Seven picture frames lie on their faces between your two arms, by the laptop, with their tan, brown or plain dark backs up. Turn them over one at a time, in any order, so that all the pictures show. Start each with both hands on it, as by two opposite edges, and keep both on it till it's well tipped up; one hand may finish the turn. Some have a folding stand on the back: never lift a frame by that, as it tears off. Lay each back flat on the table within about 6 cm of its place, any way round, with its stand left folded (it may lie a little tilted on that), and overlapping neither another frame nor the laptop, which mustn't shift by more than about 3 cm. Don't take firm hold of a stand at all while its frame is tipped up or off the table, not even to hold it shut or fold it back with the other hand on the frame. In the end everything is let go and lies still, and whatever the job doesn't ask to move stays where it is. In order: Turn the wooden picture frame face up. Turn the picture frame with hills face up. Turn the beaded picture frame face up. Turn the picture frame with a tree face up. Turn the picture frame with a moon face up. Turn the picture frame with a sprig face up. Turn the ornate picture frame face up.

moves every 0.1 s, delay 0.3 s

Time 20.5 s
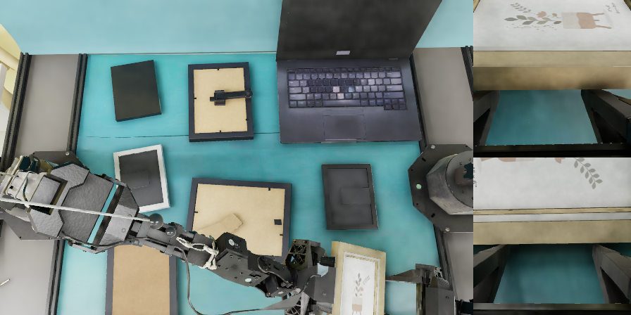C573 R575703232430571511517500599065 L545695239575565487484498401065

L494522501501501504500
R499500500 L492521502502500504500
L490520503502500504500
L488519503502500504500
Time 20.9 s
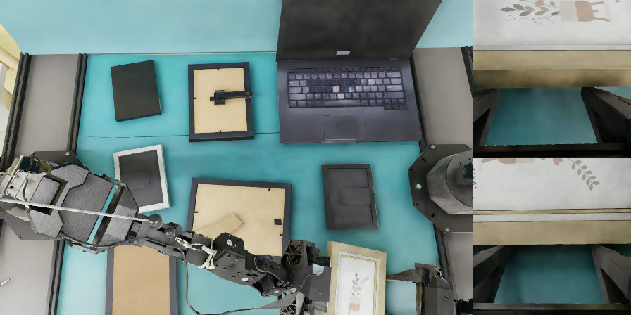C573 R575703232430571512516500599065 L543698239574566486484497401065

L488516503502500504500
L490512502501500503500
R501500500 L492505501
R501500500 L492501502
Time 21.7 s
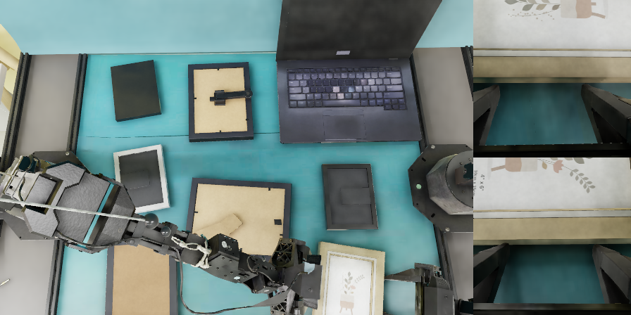C573 R575703232430571512517500599065 L538701240571569487484497401065

L497507500
L497506501
R502500499 L497506500
L498505500
L499504500
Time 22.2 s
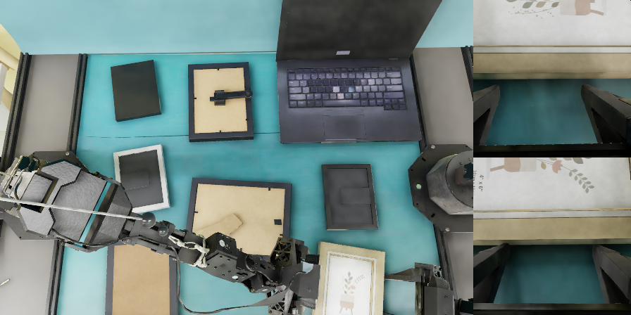C573 R575703232430571512517500599065 L538701240571569487484498401065

L499504500
L499504500
L499504501
L499504501
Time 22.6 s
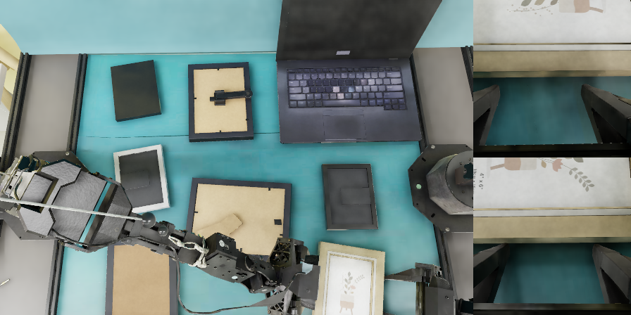C573 R575703232430571512517499599065 L537701240570570487483498401065

L499504501
L499504501
L500502501
L500502501
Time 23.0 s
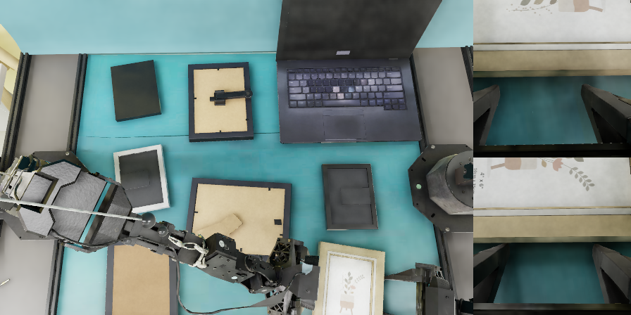C573 R576703232430571512517500599065 L537701240570570487483498401065

L500502500
L500502500
L499503501
L499503501
L500502500
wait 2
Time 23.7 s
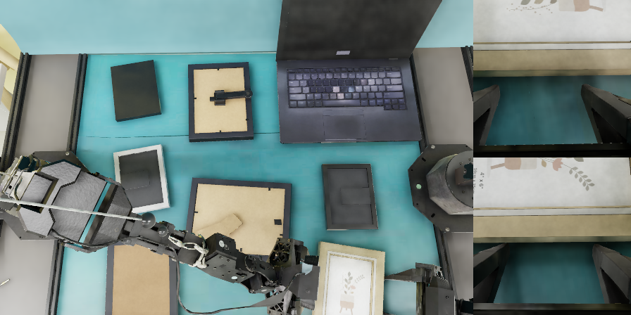C573 R576703232430571512517500599065 L537701240570570487483498401065

hold
hold
hold
hold
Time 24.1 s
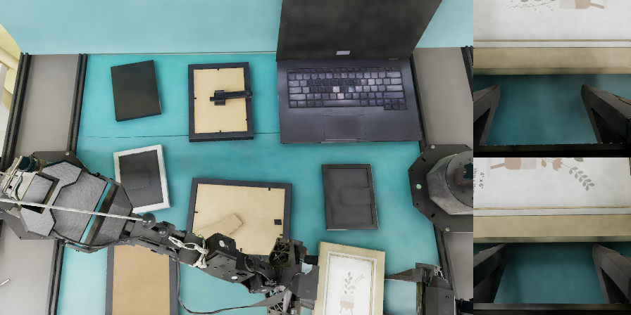C573 R576703232430571512517500599065 L537702240570570487483498401065

R502492499 L499493500
R505483499 L498486501500500499500
R506473498500500503500 L497475501499499497500
R507467497500500506500 L496462500498499495500
R496463508504502499500 L491453510499499495500
R484460519508505491500 L485452521500498497500
R480469526509506485500 L481465528500497499500
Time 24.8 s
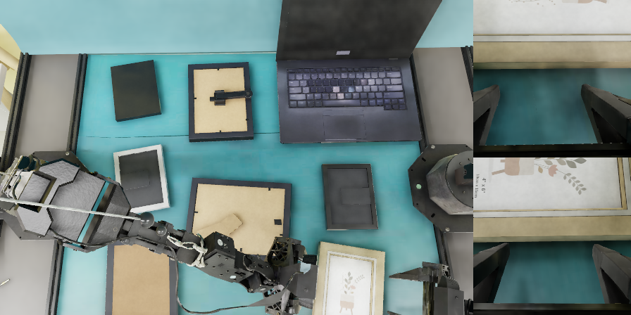C573 R577698233429569514517498598065 L536701241570571488484499401065

R484479529508506482500 L480479531499496501500
R490489527507503481500 L481489531499496502500
R492492526505502480500 L483490528499497502500
R493494525502501480500 L485491526498497501500
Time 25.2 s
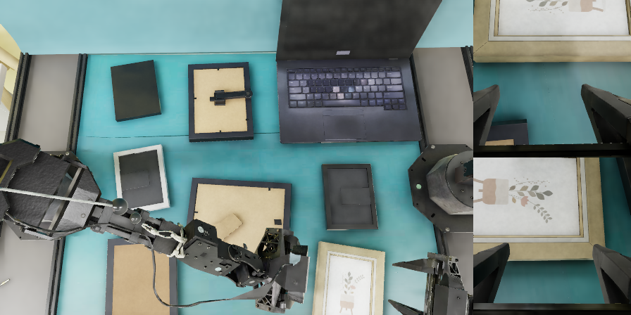C573 R574687241438574525518483597065 L530690246571570489485500401065

R494495525500500480500 L486491525498497501500
R495497525497499480500 L489491524498496500500
R496498526495498480500 L491491524498496500500
R497500528491498481500 L494492524499496500500
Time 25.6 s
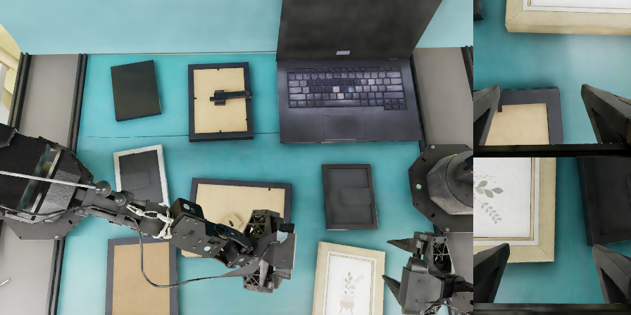C573 R572686252459585533512469594065 L524689255568573491487499401065

R499502529489498482500 L498492524499496500500
R501503530485498486500 L503492525499495499500
R502503530482497489500 L507493525498495499500
R503503529479497496500 L513494525499495499500
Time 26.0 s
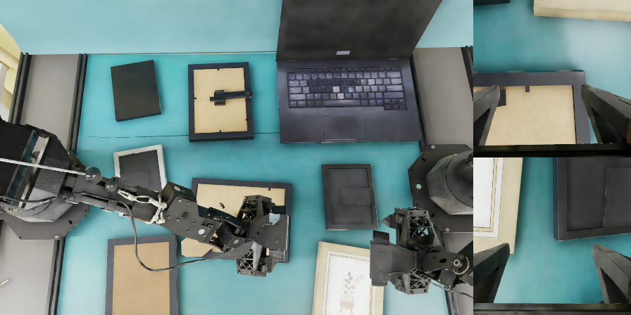C573 R571686262481594527499472596065 L520689262567574493490499400065

R504503529478498501500 L520493525499494498500
R505504527480498509500 L529495524499494498500
R505506526483499514500 L533500525500494499500
R506511524489500518500 L535507525500494500500
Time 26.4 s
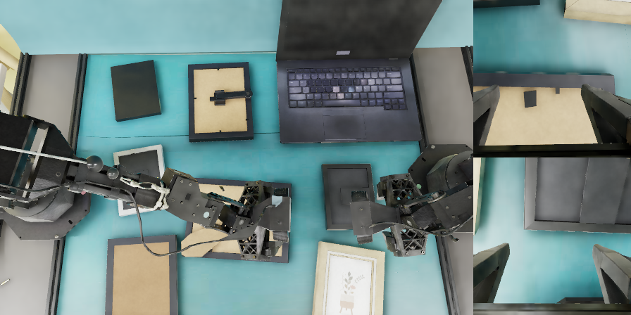C573 R573687274494600507489493599065 L523688270567574495495499400065

R506513522493502518500 L533511524499495500500
R504512517496502515500 L526512519499496500500
R503510513499503512500 L522510517499496499500
R502509511501503510500 L519509513
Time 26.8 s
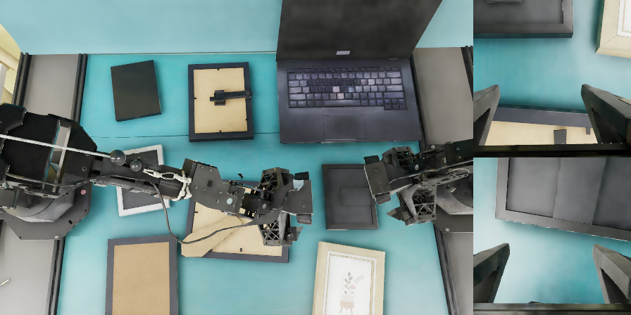C573 R577690283479597488484509598065 L533689277568574500500500400065

R502507510502502509500 L517507512499498499500
R501506509502503507500 L515505511
R500504508502503505500 L512503510
R499503506502502505500 L510502509
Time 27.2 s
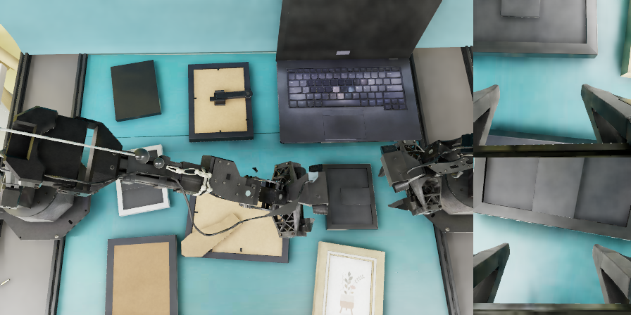C573 R580694288465593487483507598065 L540693281567574501503499400065

R499503506502502504500 L509501508500498499500
R500503507502502504500 L509501509
R500503507502502504500 L509501509
R500503507501503504500 L509501510
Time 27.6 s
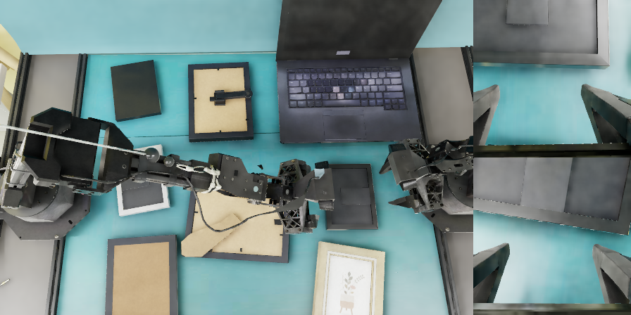C573 R581696290460591490484503599065 L543696283567574501503499400065

R499501505501503502500 L508498509
R498499503 L505498507
R496498502 L504496505
R497499502 L503497504
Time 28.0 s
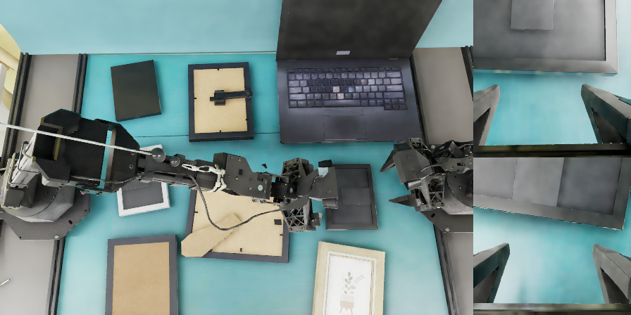C573 R582697292456589493485500599065 L545698285567574502504499400065

R497499502 L503496504
R497499502 L504496504
R497499501 L503496504
R497499501 L502498503
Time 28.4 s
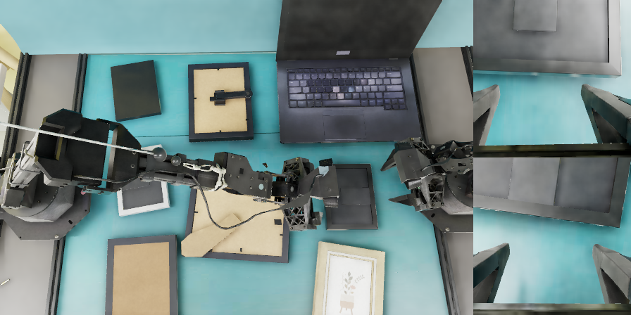C573 R582697292456589493485500599065 L545698285567574502504499400065

R497498502 L501499501
R498498501
R498498501
R498498501
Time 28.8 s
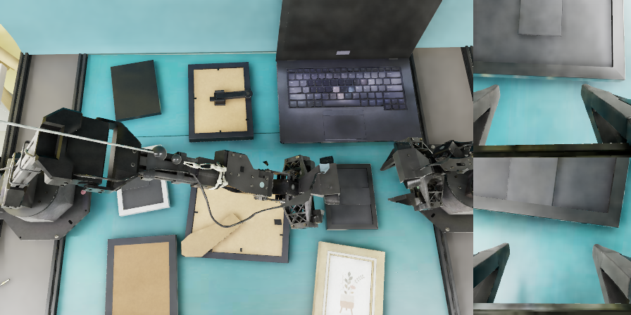C573 R582698292456590494486500599065 L546697286567574502505499400065

hold
hold
hold
hold
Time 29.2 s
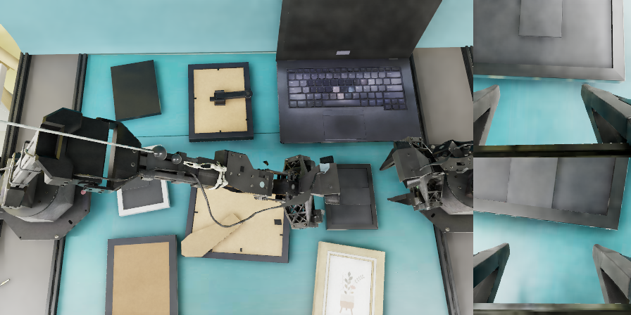C573 R581697292455589494486500599065 L546697286568574502505499400065

R499505500500500499500 L499507499500499501500
R498510500 L498512500500499502500
R498509500500499498500 L498512500
R500509499 L499510499500501502500
R501508498501500498500 L500509499
R501507498 L501509499
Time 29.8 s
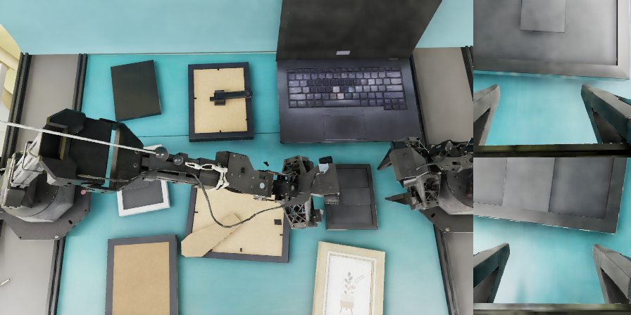C573 R581699292456590494486500599065 L545699286567574503506498400065

R502508497501499498500 L501509499500500502500
R503506499 L501506499
R503506498 L500507500
R503506498499500498500 L501507500
